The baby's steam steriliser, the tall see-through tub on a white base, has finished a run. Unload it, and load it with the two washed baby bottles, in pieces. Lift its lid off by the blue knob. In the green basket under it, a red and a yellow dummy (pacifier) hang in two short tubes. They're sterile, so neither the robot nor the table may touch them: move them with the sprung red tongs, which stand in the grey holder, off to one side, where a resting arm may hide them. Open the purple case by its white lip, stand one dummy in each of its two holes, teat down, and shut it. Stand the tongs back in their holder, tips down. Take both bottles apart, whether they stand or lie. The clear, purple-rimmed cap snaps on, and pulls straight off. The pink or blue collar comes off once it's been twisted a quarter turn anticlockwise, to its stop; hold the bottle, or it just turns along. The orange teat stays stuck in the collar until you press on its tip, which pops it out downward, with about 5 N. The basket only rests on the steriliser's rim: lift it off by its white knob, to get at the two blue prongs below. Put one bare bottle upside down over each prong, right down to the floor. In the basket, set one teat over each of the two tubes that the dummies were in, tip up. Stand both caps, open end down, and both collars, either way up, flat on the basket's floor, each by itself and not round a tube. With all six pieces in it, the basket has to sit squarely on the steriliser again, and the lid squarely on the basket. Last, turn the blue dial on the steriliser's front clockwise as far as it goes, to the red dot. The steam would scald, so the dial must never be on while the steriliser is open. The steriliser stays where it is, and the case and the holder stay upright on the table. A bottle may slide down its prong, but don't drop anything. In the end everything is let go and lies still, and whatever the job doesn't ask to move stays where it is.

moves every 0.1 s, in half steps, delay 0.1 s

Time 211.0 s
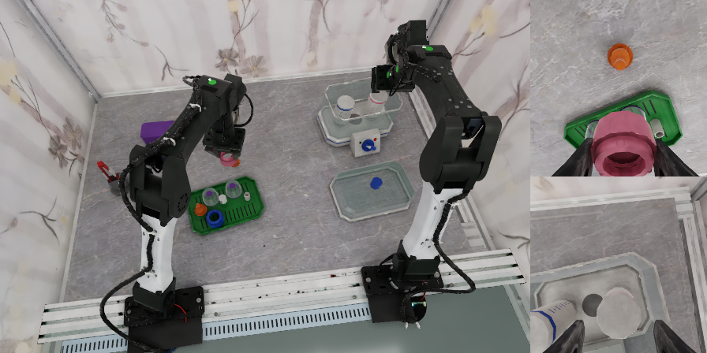C563 R581683415500586551600500501062 L467694359499600495600501490049

L501436375511424496490
L501446375510422497490
L502458373507424496490
L504466372507426496490
L526514435509444492490
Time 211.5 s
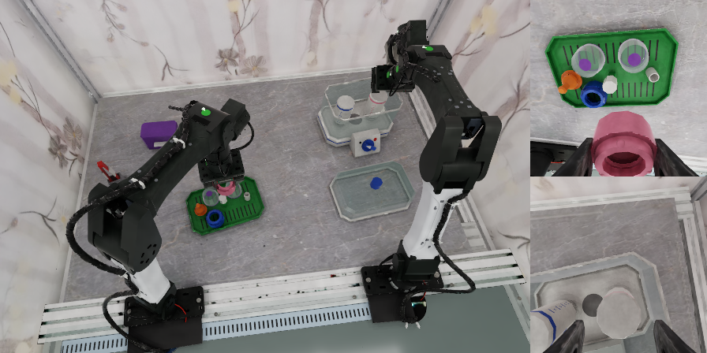C563 R581683415500586551600500501062 L468686333499600498595502531049

L547558499513460490490
L548592540511476491490
L542604550509484492490
L525592532507490496490
L511578515505494497490
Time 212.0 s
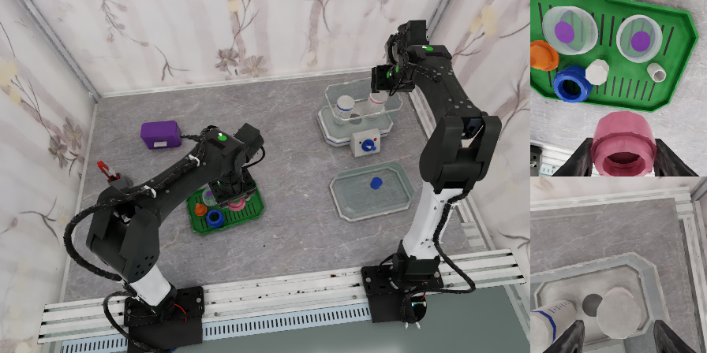C563 R581683415500586551600500501062 L474702333500600498589501545049

L506544506505496497490
L503520505505498497490
L506502506507498496490
hold
hold
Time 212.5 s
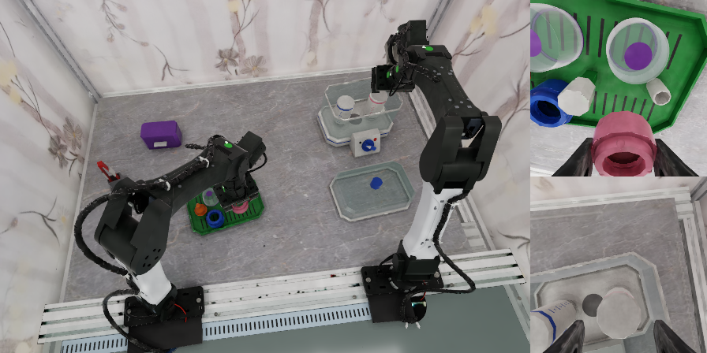C563 R581683415500586551600500501062 L475708334501600500589499546049

L497498495
L497496495
L499494498
L500492500
L501490502
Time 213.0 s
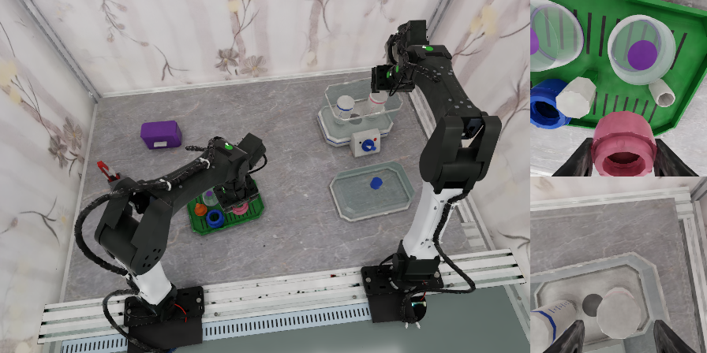C563 R581683415500586551600500501062 L475709333500600500589500546049

L498492501
L498494501
hold
hold
hold
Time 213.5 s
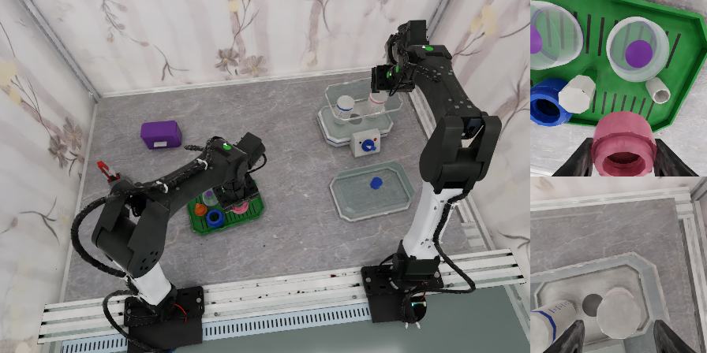C563 R581683415500586551600500501062 L475708333501600501589498546049

L499516503
L501530506502500499490
L501540506
L502542508
L503538510
L503530510
L501530506
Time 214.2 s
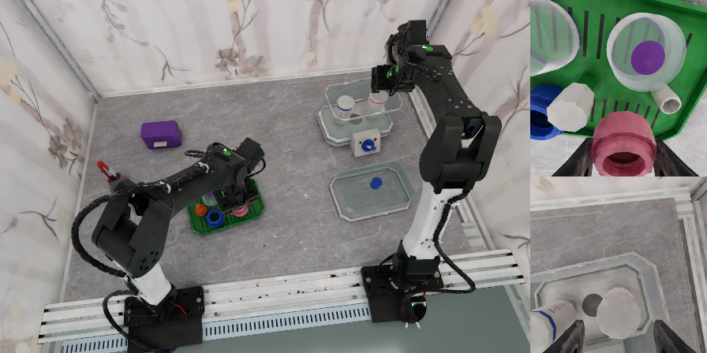C563 R581683415500586551600500501062 L474713333502600503589497546049

L499532503
L497536499496500505490
L496536497494500506490
L496536497494500506490
L496530497496500505490
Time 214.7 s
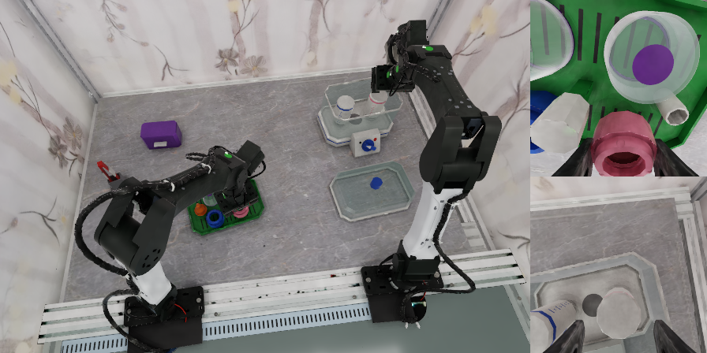C563 R581683415500586551600500501062 L474716333502600502589497546049

L497524499
L497520499
L498518501
L497518499
L497518499
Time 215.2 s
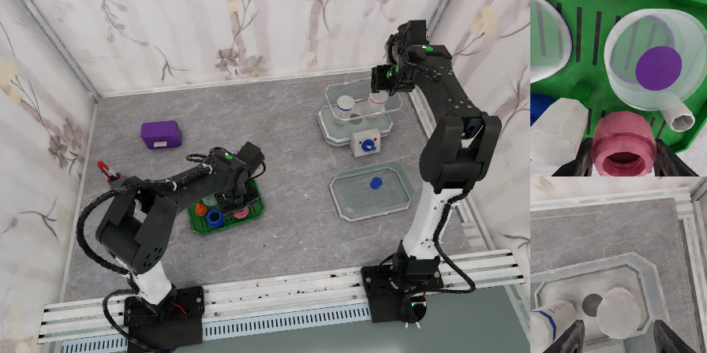C563 R581683415500586551600500501062 L474717333502600502589498546049

L499516498
L500508500
hold
hold
hold
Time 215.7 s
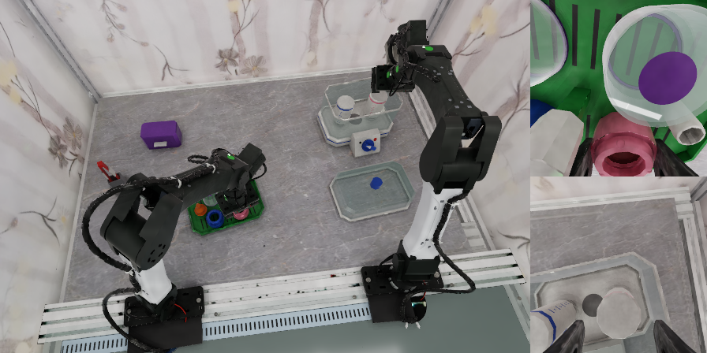C563 R581683415500586551600500501062 L474719333501600501589499546049

L500500500500500500514
L500500500500500500508
hold
hold
hold
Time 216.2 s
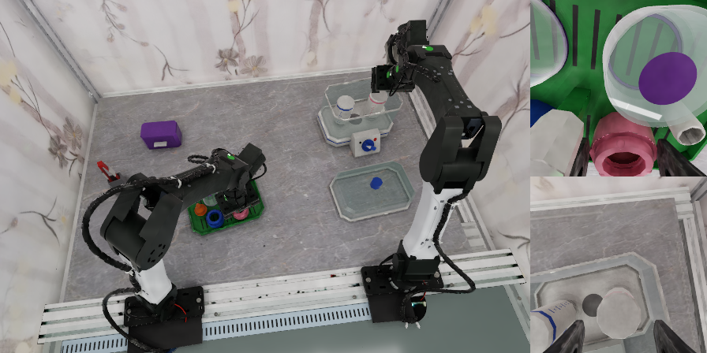C563 R581683415500586551600500501062 L474719333500600501589499546056

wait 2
L500476500
L500450500
L496422497
L496398497500500500500
L487378505500510500500
L477368513498522501500
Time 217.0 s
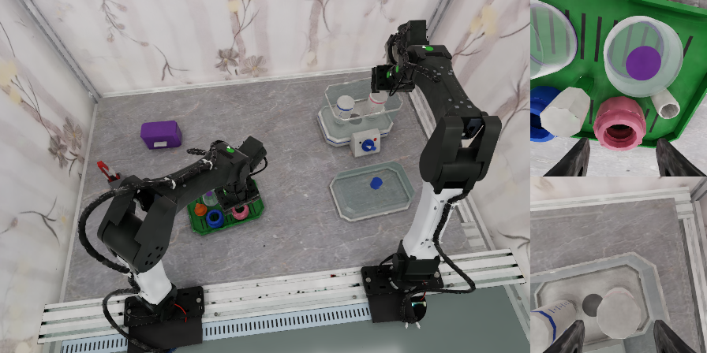C563 R581683415500586551600500501062 L475708334500600501589499546056

L460400548497548502500
L439438575497568504500
L437478595494578506477
L445506602492584507477
L469512609493586504488
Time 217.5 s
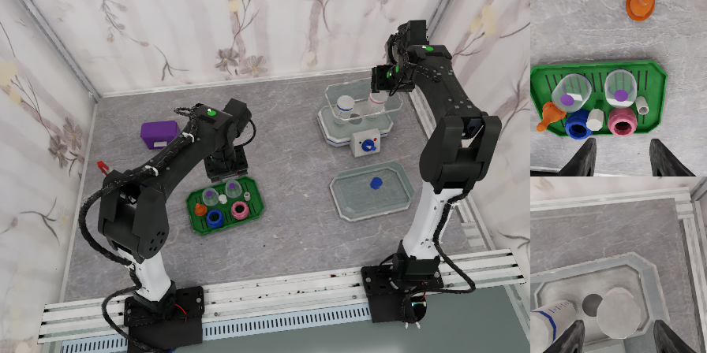C563 R581683415500586551600500501062 L468697352500600501599499516034

L486510614497586502500
L502516614500578500500
L508526608502570499500
L503542571500550500500
L497552539498532501500
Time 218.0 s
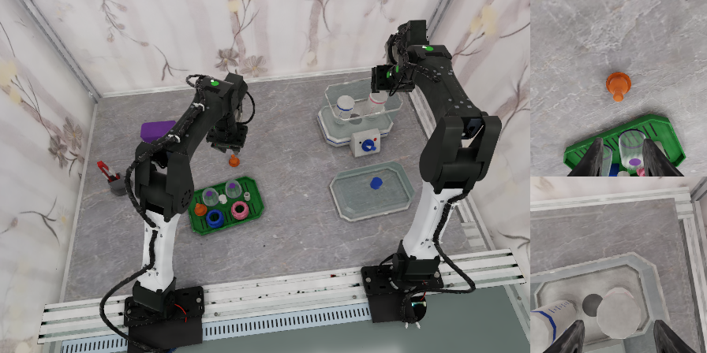C563 R581683415500586551600500501062 L469704376501600501597500474034

L491534512497518499500
L491514509502510499500
L494504510503506498500
L493502508
L492500507
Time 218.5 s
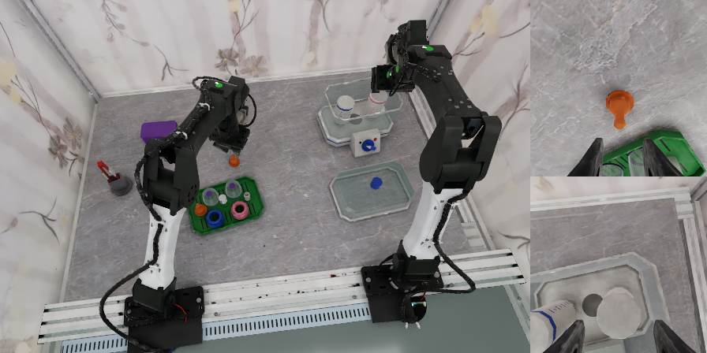C563 R581683415500586551600500501062 L469709377500600499594500467034

L492498507
L493498504
L496496505
L499496503
L502496499
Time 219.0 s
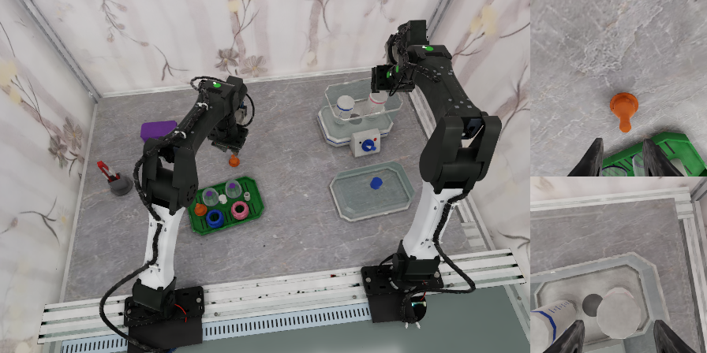C563 R581683415500586551600500501062 L468709377500600500594500466034

L502496499
L502496499
L500494500
L501494502
L501494502
L500494500
L500494500
L500494500
L500494500
L500494500
L500494500
L500494500
L500494500
L500494500
L500496500
L500496500
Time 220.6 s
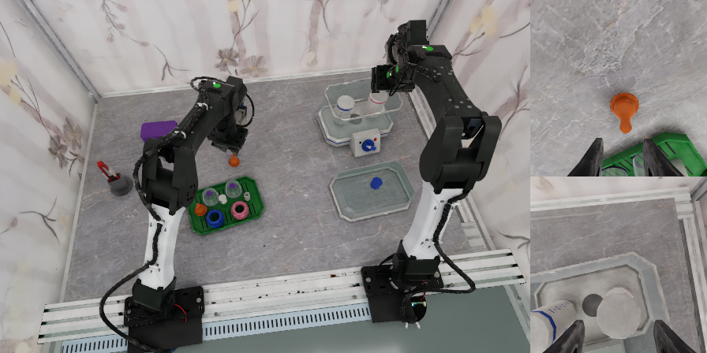C563 R581683415500586551600500501062 L468709377500600500594500466034

hold
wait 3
L504514503
L508524502502500499500
L510530506
L509528504
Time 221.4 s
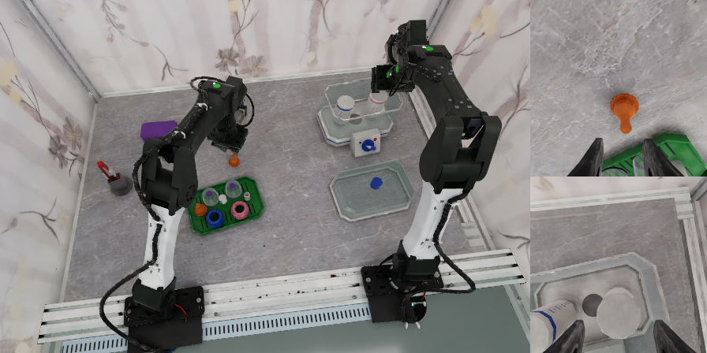C563 R581683415500586551600500501062 L467711377500600500594500466034

L510520506
L510524501
L508526498
L508524498500500500500
L509522500
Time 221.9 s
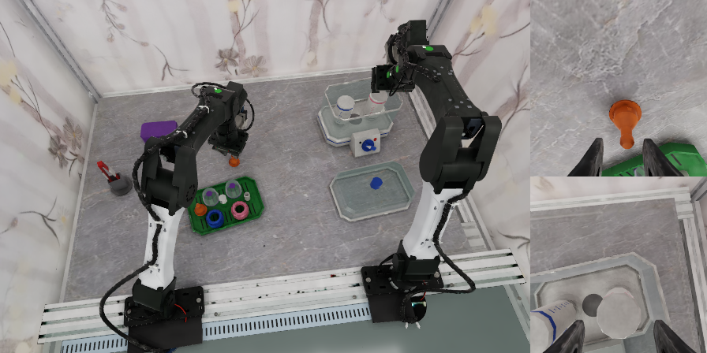C563 R581683415500586551600500501062 L467714377500600500594500466034

L510518501500500500500
L507514501
L508510502
L507510501
L507510501
L507510501
L505510502
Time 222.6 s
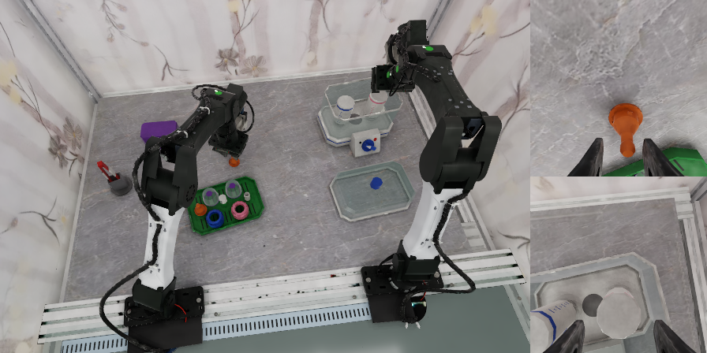C563 R581683415500586551600500501062 L467715377500600500594500466034

L504510500
L504508500
L503508498
L502508499
L500508500
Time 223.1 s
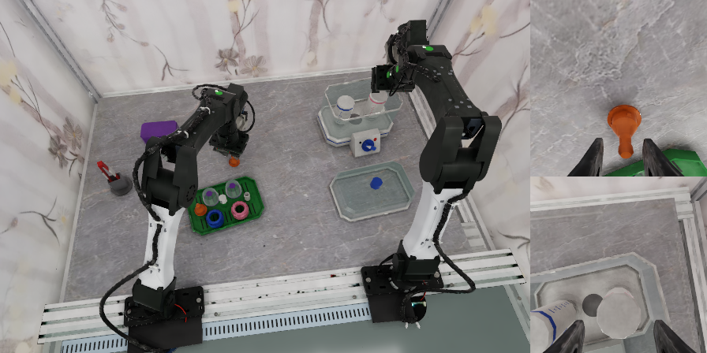C563 R581683415500586551600500501062 L468715377500600501594500467034

L500508500
L500508500
L500506500
L500504500
hold
hold
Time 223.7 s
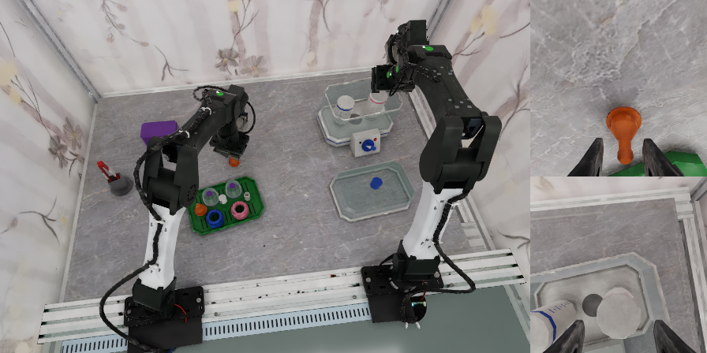C563 R581683415500586551600500501062 L468717377500600500594500467034

hold
L501498502500500500472
L501498502500500500472
L500498500500502500487
hold
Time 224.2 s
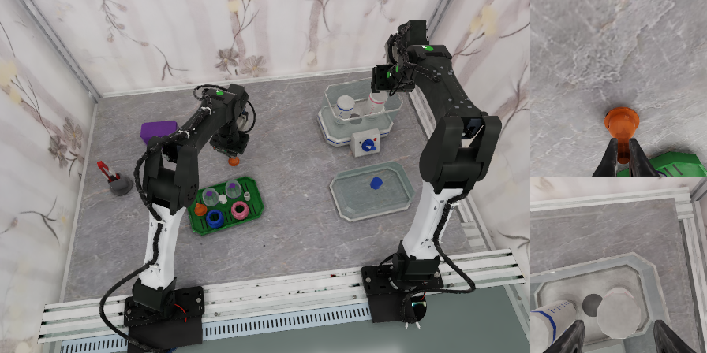C563 R581683415500586551600500501062 L468716378500600500594500467010

L498502497
L498502497
L498478497
L497452495
L505420476502502499490
L510400453503506498490
L517390419507510496490
L525374401512512493490
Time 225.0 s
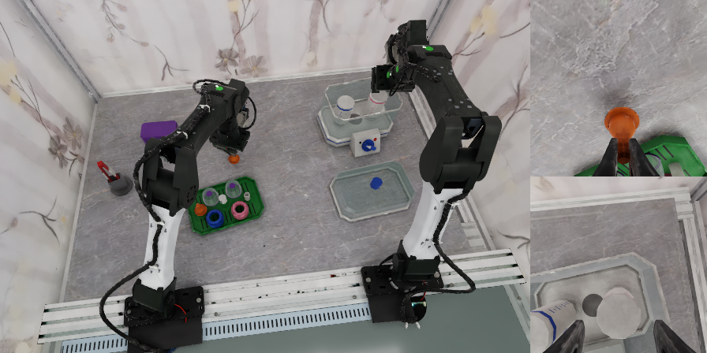C563 R581683415500586551600500501062 L470708373500600500593500464010

L528370395514514492490
L528380399516514491490
L534424405522518486490
L540464408530524481490
L536512429529522482490
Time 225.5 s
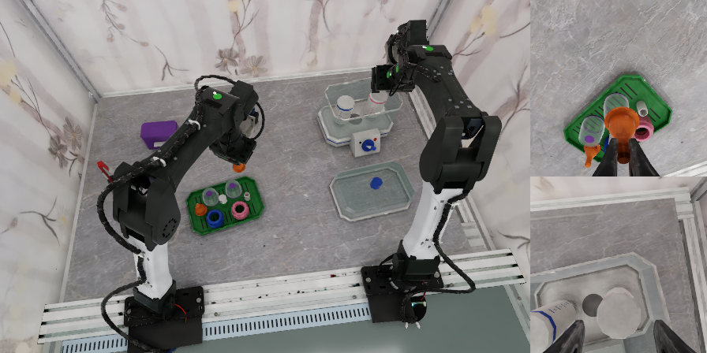C563 R581683415500586551600500501062 L476690351505600508588500452010

L536538457530520481490
L525552488523512485490
L514558497515508489490
L514526513515504489490
L514500517515504489490
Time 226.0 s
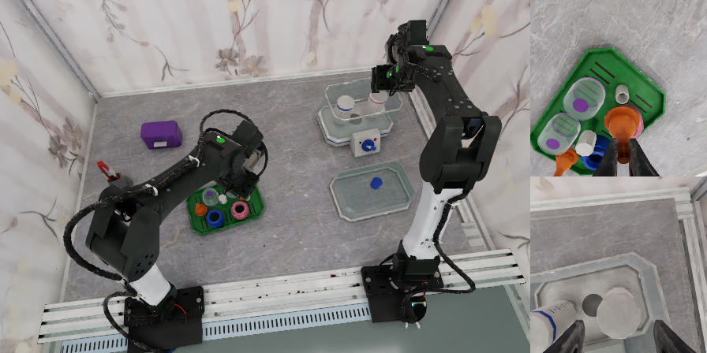C563 R581683415500586551600500501062 L477703341508599512583500445010

L513486518513502490490
L508486514511502491490
L505486509509502492490
L504488507508502493490
L505488504506502494490
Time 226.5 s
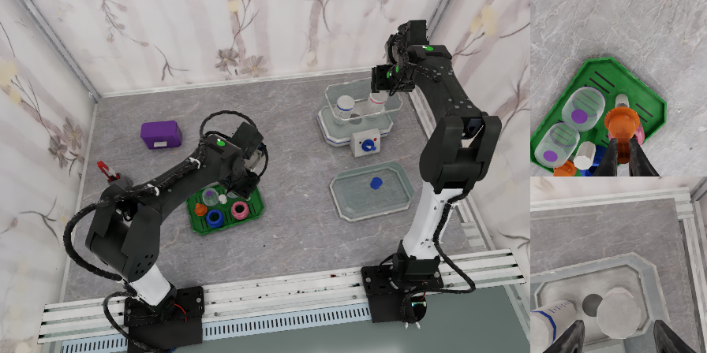C563 R581683415500586551600500501062 L479703342510598515583500444010

L504488503504502495490
L503492501
hold
hold
hold
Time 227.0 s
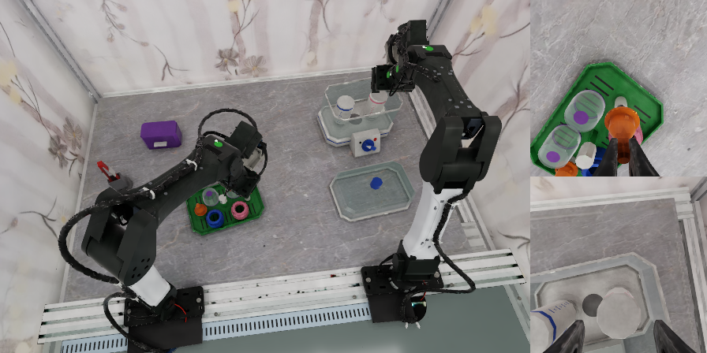C563 R581683415500586551600500501062 L479701343513598518582500443010

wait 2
L501510502
L500516504502498499490
L501520506
L501520506
L500518509
L499520507500498500490
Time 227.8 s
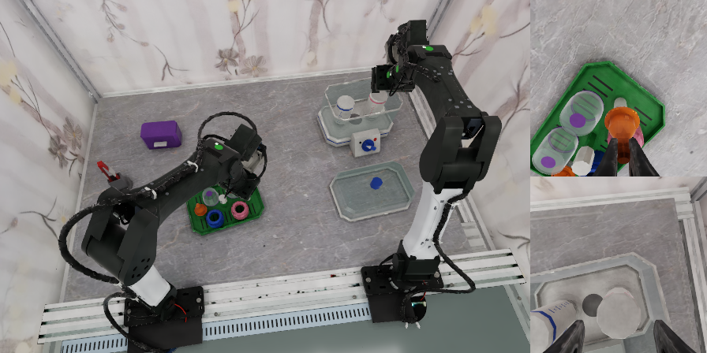C563 R581683415500586551600500501062 L479703343513597518582499443010

L497522504
L497518504
L498514505
L498512505
L498510505
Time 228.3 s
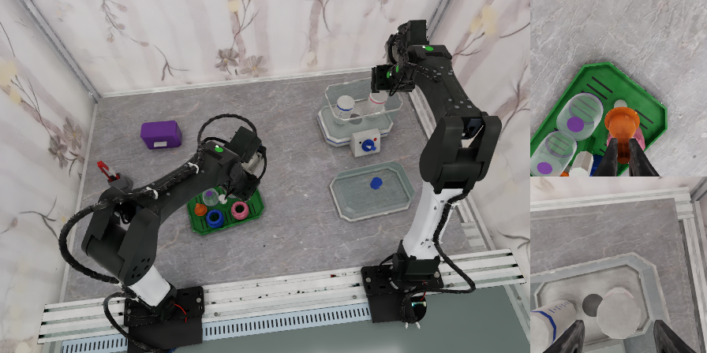C563 R581683415500586551600500501062 L479705343514597519582499443010

L497510504
L497512504
L497512504
L497510504
L497508502
hold
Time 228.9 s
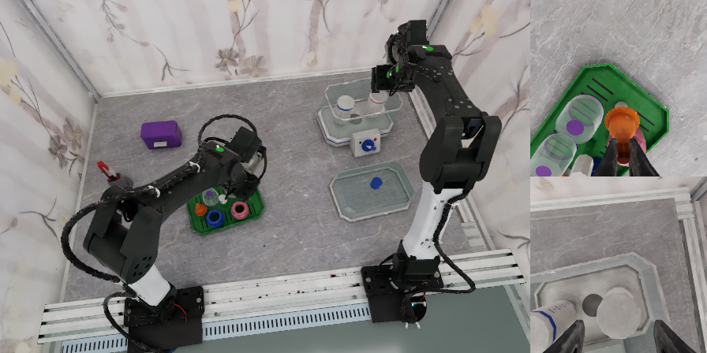C563 R581683415500586551600500501062 L479706343513598518583499444010

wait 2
L500506500497500502490
L499512498
L499514498495500503490
L500512500495500503490
L500512500
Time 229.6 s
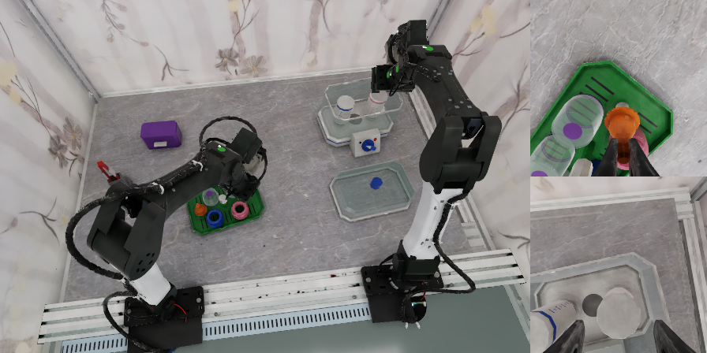C563 R581683415500586551600500501062 L479709343511598516583499444010

L501510502497500502490
L500504500
hold
hold
hold
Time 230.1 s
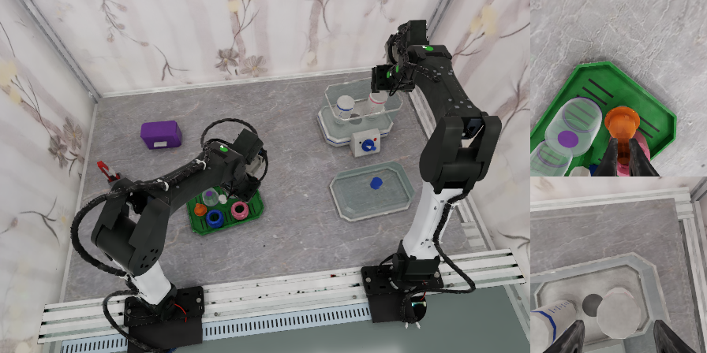C563 R581683415500586551600500501062 L479710343511598515583499444010

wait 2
R471494489499500503475 L500498500498500501518
R443486480499500503475 L500496500498500501518
R409476464498504501487 L500498500498500501515
R386470449497506502500
R382470440496510500500 L500472500
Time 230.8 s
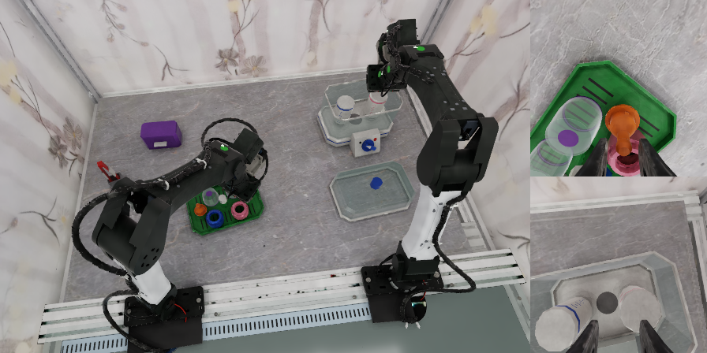C563 R568678412498585553600501503037 L479710343510599514583499444027

R390474438496512500500 L497448499
R397490434495512498500 L485428481
R397500432495510498500 L469422460500498500500
R401514425495506498500 L425438448500482500500
R403522421497504499500 L391458453500468500500
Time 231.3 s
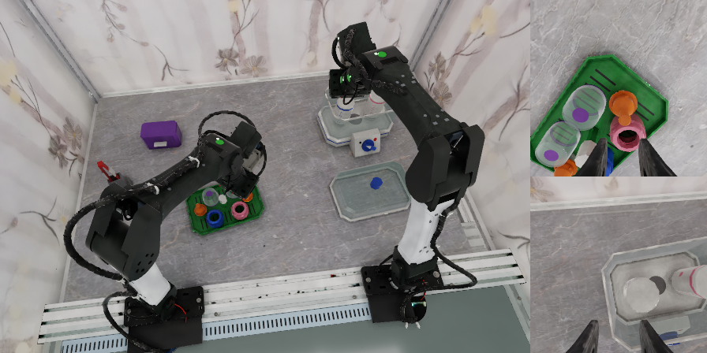C563 R542673401495584553600502506037 L476699341511598515584499445027

R407532419497502499500 L363490465498454501500
R406532422500502500500 L356508473495448503500
R406532427502502499500 L361512482497448502500
R406532427503502501500 L364508487501448502500
R407534428504500500500 L362506488504448503500
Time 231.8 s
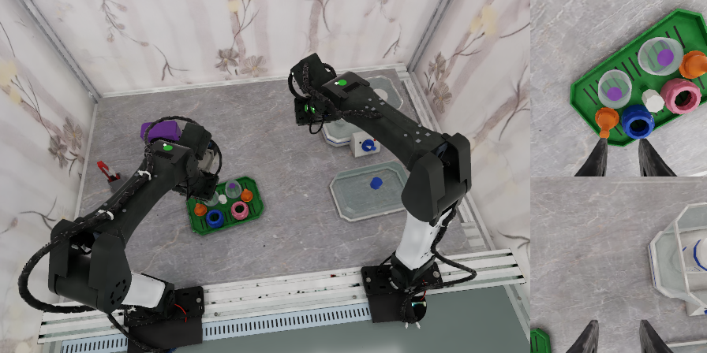C563 R519680383492586550599502513037 L447698337505599515597498478027

R407534428504500500500 L364506487504450503500
R405532429504500500500 L365506489504450503500
R406534431503502498500 L366508490502450503500
R406544431503502496500 L383508492502458503500
R404556432501500493500 L401508491502466503500
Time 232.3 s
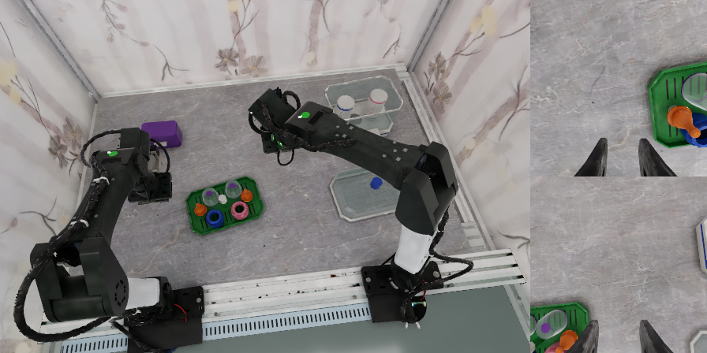C563 R498683365486585551598504521037 L418699335499599516598498518027

R403556433501500493500 L443508497502482503500
R403552433502500495500 L473506501502494503500
R404548432502500495500 L494504506
R408550430501500493500 L498502505503504505500
R409556432501498490500 L498502505502504503500
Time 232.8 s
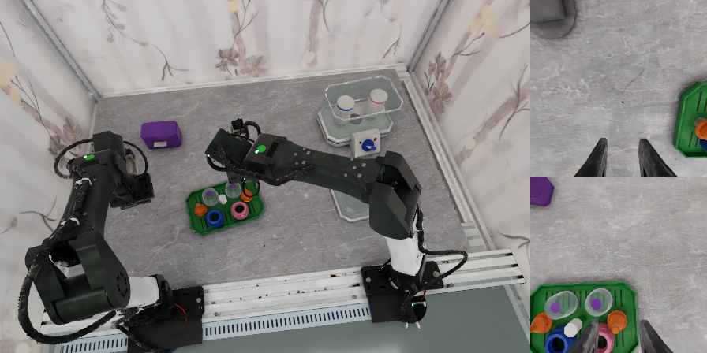C563 R474690349480585550596505528037 L411700334498599515596498527027

R413564434500496488500 L498502505
R444580453502500487500 L498502505
R475592473501502486500
R503576494502506487500
R510556506503506489500
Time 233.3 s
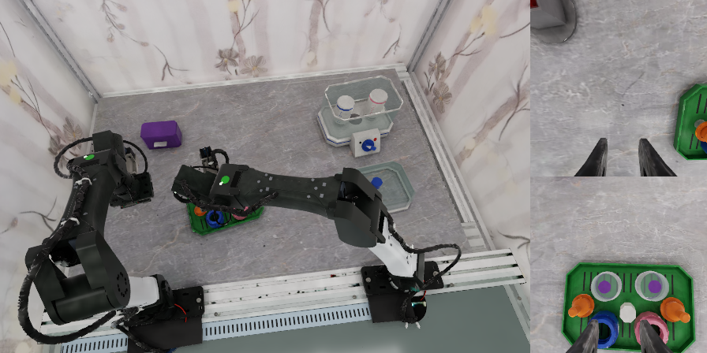C563 R460699338478585547594505534037 L411699335497599517597499526027

R512542509504506491500 L501504497
R512536509504506491500 L503504496
R514538508503506489500 L503504496
R516538507503506489500 L503504496
R513536507503506489500 L501502497
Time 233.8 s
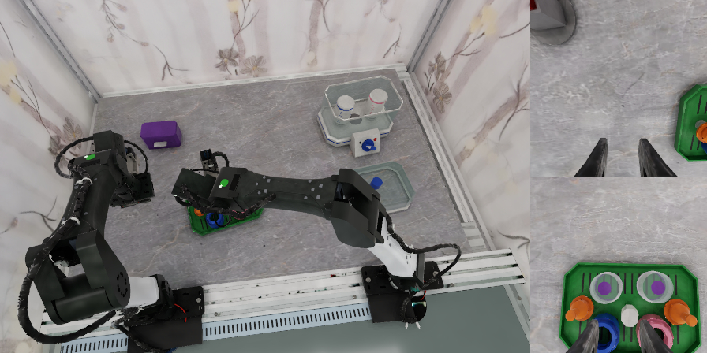C563 R460700338479585549594505533037 L411700335497599517597499525027

R511528503501504490500
R506512503502502495500
R505500502
R502492499
R502494499
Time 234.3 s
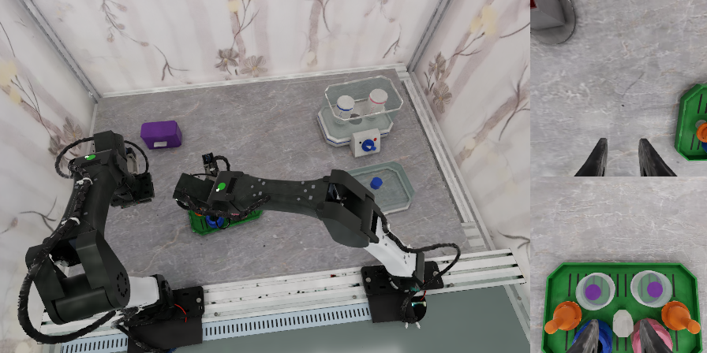C563 R461705339484585550595500531037 L411700335497599517597499525027

R502494499
R502494499
R499494498
R499494498
R500494500
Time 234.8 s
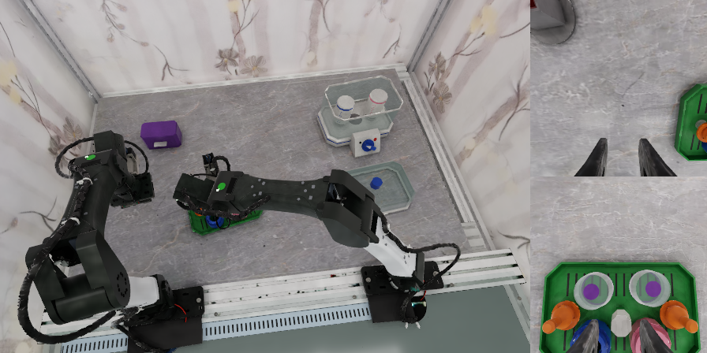C563 R462705339484585550595499531037 L411700335497599517597499525027

R498494501
R497494499
R497494499
R497494499
R498494501
R497494499
R497494499
R499494498
R497506504
R496516505500500504500
R494522506
R497528504
R499526503
R499528503
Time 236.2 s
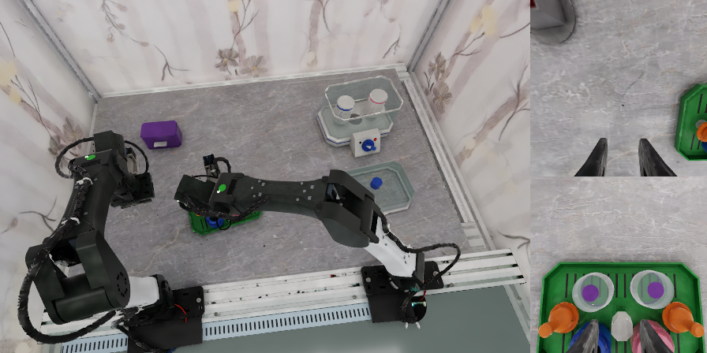C563 R462708339484585550595500531037 L411700335497599516597499525027

R498526501
R498524501498500501500
R500522500
R500522500
R500522500
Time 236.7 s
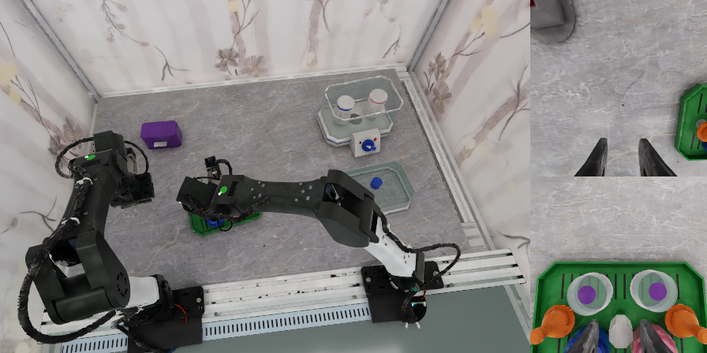C563 R462709339483585550595501531037 L411700335497599516597499525027

R500520500
R502520499
R502520499
R502520499
R502520499
R500516500
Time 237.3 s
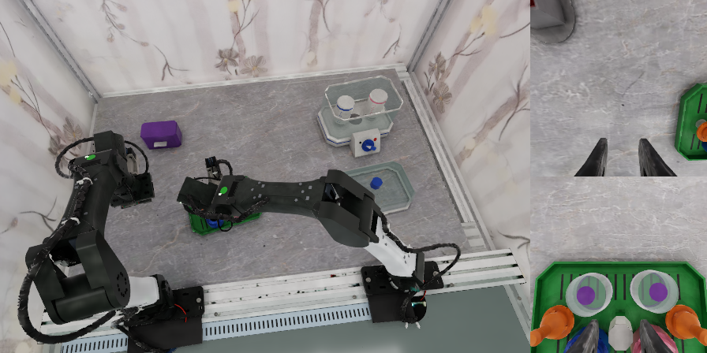C563 R462710340483585550595501531037 L411700335497599516597499525027

R499514498
R499512498
R501512497
R502512499
R502510499
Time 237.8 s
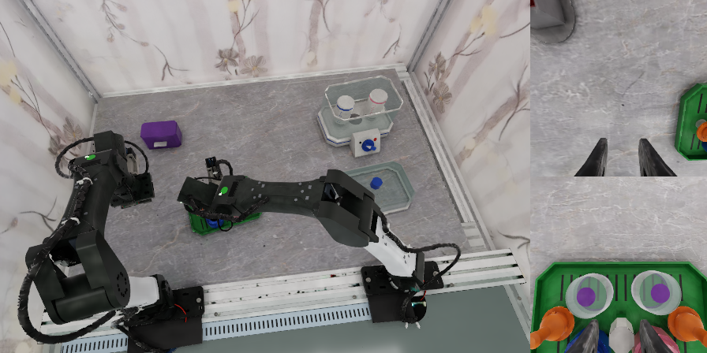C563 R462711340483585550595501531037 L411700335497599516597499525027

R502506499
hold
hold
hold
R502498499502500499472
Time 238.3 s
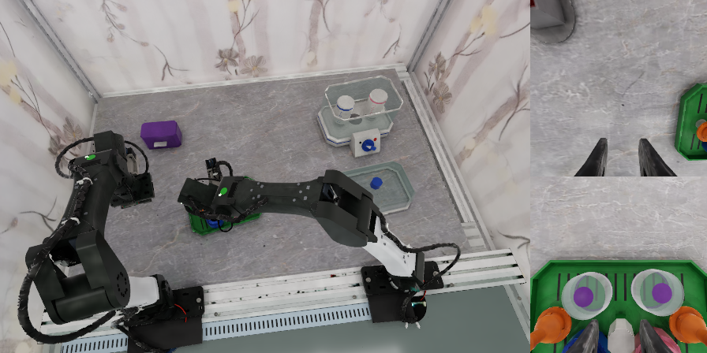C563 R462712340483585550595501531037 L411700335497599516597499525027

R502498499502500499472
R502498499502500499485
R500498500500500500490
R501498502500500500490
R500498500500500500490
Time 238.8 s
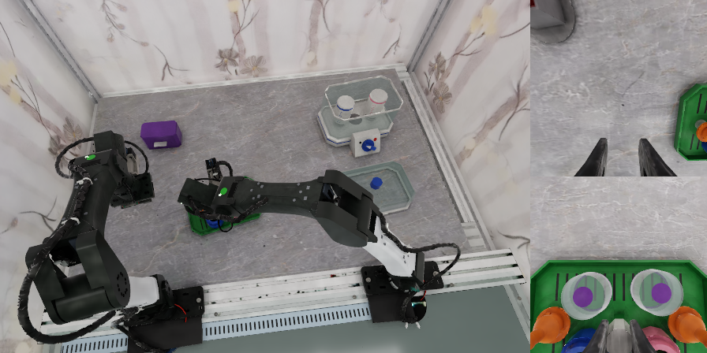C563 R462712340483585550595501531020 L411700335497599516597499525027

R500480500
R500460500
R500434500
R498410501
R493416504503500505490
R491434505504500507490
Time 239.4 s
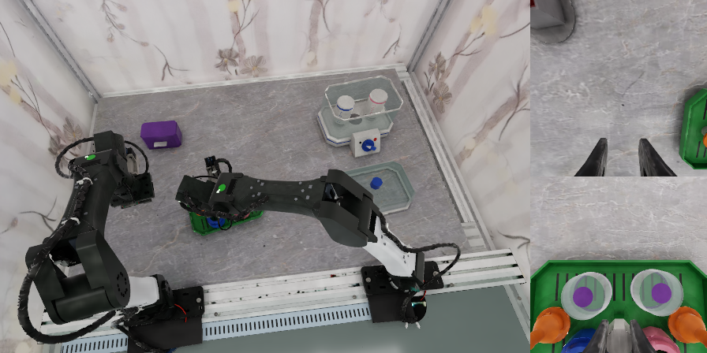C563 R462706339486586548595498531020 L411700335497599516597499525027

R497452504504500507490
R496456505504500507490
R491454505505502509490
R490454506506502510490
R488454507506502510490
